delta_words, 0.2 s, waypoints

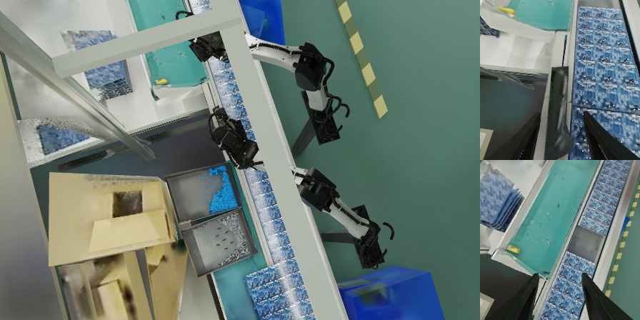R -127 1525 643, -37 82 44, 75 -3 67, 61. L -54 1675 390, -28 72 64, 91 -1 42, 61. Camera 1706, 0 99 16, 100 0 0

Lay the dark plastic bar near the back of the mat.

R right 0 open 1 L down 4 tipaway 0 close 12
